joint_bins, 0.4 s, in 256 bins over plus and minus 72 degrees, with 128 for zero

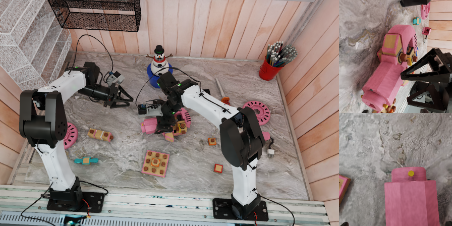R joints 38 117 94 -53 -28 -61, 299 29 95, -13 50 -85, 98 22 -2, 83. L joints -1 116 86 -59 63 3, 376 145 127, -2 -89 -45, -6 -45 89, 43. Camera -91 -30 853, 50 1 -86, 4 -100 2

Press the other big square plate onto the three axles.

157 121 130 106 158 175 255 128 128 128 128 128 128 120
